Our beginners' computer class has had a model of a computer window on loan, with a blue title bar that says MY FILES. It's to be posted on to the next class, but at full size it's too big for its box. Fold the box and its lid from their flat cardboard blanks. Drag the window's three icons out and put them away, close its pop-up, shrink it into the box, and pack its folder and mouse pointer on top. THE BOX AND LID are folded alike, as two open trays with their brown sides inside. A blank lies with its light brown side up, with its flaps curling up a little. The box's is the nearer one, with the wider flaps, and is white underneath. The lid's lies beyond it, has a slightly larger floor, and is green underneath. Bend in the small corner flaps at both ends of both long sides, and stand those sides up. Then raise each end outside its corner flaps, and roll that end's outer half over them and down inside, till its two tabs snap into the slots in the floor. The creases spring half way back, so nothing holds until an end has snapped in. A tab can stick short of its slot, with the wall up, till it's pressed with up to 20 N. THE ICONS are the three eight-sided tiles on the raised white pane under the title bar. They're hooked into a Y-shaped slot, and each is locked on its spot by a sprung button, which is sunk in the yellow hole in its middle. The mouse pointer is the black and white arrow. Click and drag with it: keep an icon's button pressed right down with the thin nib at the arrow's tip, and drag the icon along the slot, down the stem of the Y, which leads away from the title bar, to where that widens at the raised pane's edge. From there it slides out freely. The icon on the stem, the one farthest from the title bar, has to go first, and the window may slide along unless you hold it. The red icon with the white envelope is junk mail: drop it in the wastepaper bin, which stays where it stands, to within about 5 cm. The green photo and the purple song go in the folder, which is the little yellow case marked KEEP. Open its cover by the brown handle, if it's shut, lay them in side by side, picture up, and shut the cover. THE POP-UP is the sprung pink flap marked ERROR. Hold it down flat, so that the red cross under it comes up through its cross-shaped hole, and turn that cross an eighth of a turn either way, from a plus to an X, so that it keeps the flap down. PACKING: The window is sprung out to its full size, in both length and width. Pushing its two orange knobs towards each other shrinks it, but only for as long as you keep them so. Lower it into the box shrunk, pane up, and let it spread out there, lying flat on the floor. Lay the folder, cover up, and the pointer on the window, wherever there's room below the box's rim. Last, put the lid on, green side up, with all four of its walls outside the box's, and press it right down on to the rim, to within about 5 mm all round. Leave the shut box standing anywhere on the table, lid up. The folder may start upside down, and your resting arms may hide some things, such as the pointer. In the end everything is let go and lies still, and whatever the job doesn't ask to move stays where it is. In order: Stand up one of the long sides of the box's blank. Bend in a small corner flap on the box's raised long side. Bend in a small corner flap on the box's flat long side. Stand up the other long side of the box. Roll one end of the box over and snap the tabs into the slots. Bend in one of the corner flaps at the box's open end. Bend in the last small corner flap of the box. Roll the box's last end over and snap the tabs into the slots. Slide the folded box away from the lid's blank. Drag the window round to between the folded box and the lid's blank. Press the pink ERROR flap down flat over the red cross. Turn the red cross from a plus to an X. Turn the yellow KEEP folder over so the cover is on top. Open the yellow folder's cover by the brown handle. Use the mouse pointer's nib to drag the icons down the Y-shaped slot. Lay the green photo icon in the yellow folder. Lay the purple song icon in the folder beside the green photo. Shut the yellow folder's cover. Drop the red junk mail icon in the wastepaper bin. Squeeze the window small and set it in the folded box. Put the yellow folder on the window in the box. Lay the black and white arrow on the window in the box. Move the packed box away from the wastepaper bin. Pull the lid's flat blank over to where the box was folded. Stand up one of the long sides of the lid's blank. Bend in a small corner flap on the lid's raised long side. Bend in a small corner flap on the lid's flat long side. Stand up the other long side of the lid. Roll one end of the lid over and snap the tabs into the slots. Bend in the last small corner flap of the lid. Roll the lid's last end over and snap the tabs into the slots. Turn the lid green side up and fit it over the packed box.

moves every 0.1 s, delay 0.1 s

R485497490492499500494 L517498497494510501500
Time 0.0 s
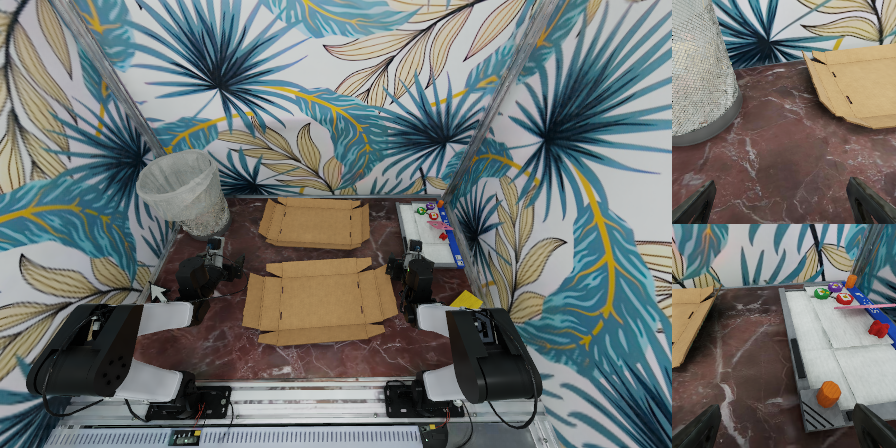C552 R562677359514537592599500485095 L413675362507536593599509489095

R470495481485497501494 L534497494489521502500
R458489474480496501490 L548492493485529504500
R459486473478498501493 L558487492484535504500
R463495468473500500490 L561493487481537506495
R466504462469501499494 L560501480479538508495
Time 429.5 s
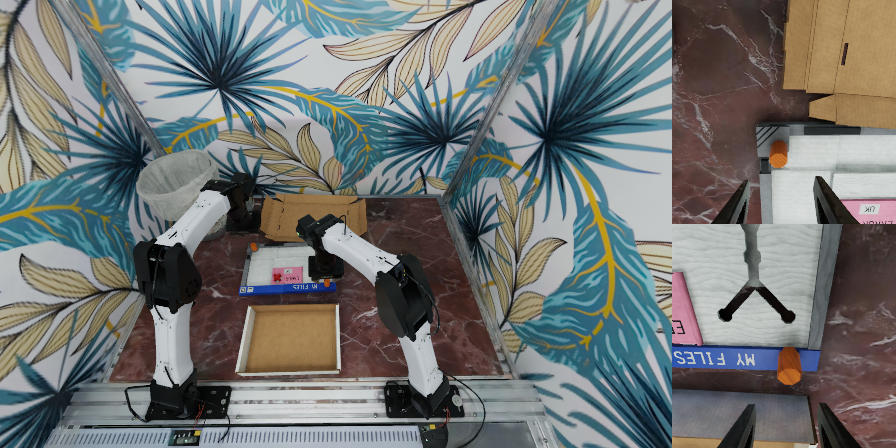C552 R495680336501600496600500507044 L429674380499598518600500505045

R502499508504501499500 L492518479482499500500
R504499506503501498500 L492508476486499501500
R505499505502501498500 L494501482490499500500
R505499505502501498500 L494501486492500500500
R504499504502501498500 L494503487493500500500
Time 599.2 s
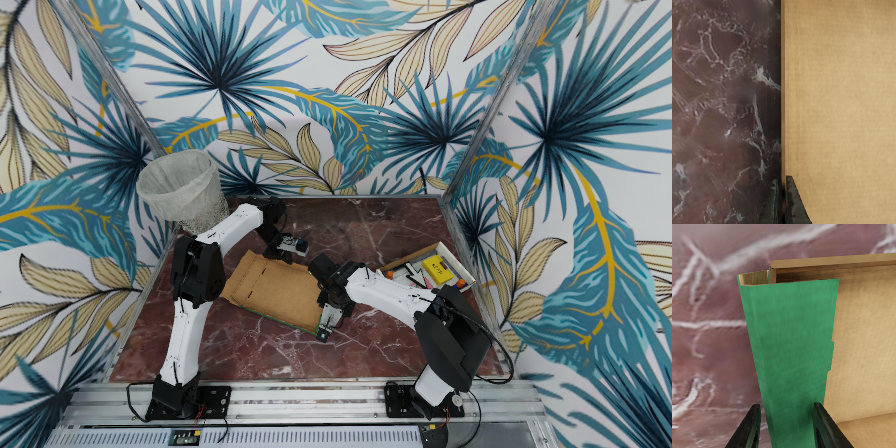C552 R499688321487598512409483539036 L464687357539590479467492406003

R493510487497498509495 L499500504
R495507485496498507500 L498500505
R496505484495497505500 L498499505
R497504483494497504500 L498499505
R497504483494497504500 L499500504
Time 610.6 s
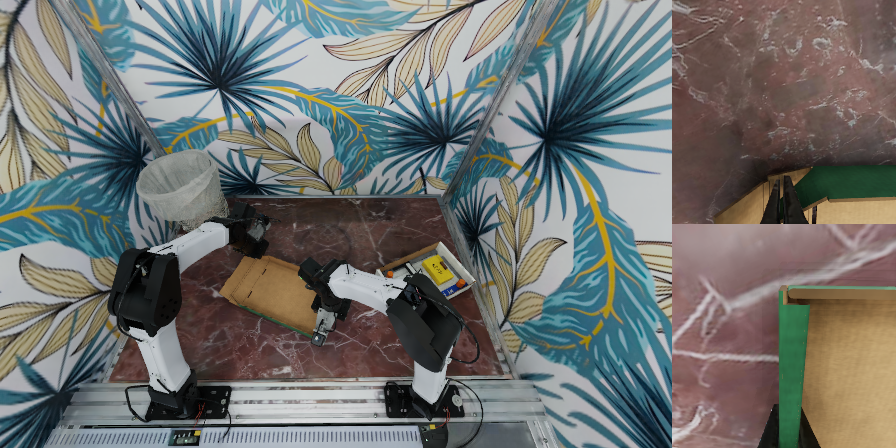C552 R498694316499600498407500537009 L437689368516594529593495464000

L499500480
L502498480
L503485488
L503472496
L504460501
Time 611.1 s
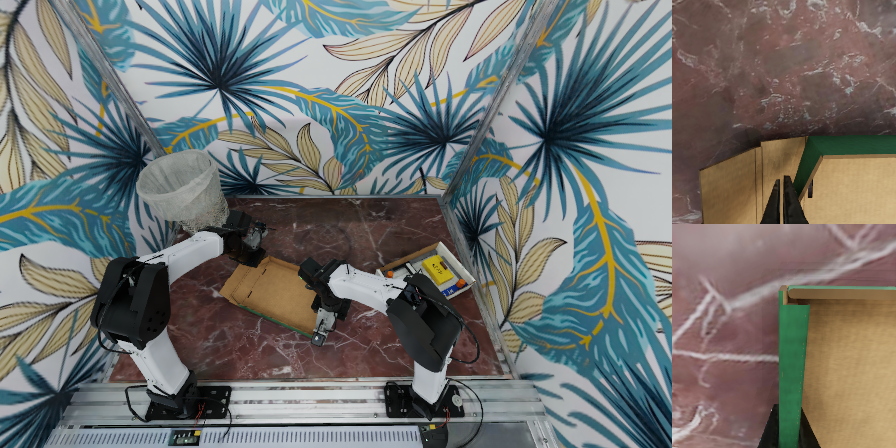C552 R498694316499600498407500537009 L435688362516594529593495464000

L504466502
L497480484
L489496465
L484503453496499500500
L482504452497500500500
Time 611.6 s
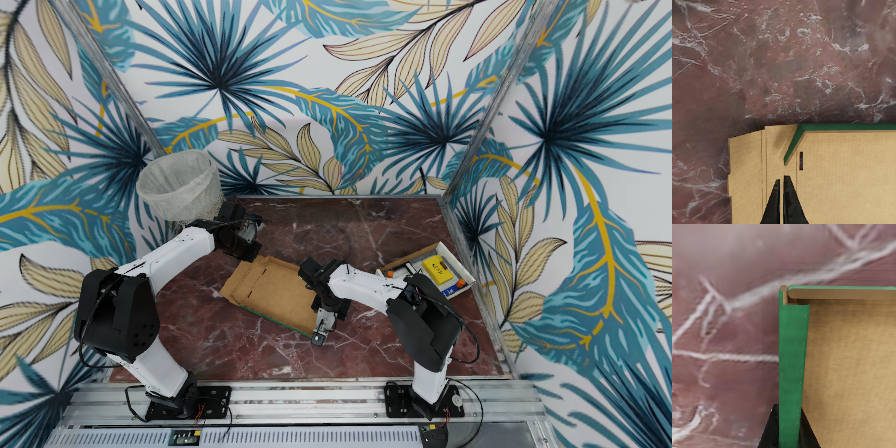C552 R498694316499600498407500537009 L435677358517593532593496463000

L482503456
L482505458
L489505470
L490505470
L489506467
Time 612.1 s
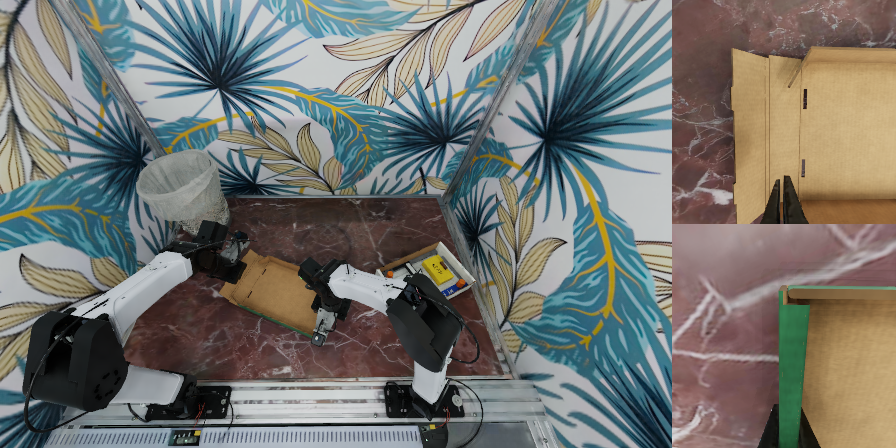C552 R498694316499600498407500537009 L427676342515594532593497464000

L485507458498501498500
L490505468498501498500
L491506467498501498500
L491509464497502498500
L487511457496501498500
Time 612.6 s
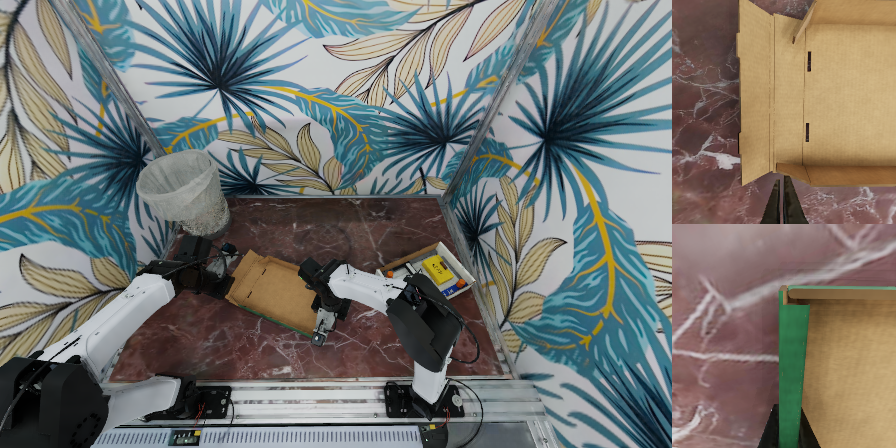C552 R498694316499600498407500537009 L421676330515593534594498465000

L492520469497502498500
L499531482497502497500
L504541492496502497500
L505542499498502497500
L508528512500501497500
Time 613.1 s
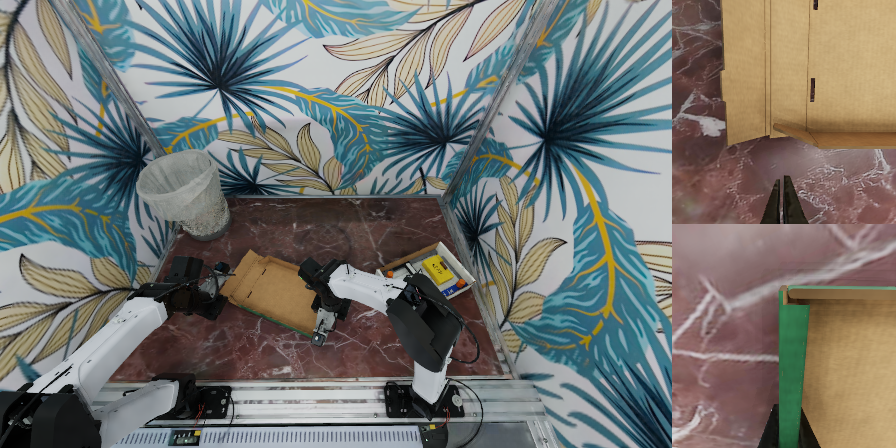C552 R498694316499600498407500537009 L417684320514594530593497464000

L511515521502501497500
L514505528503500497500
L516500530503500497500
L519498528503499497500
L521500523502498498500
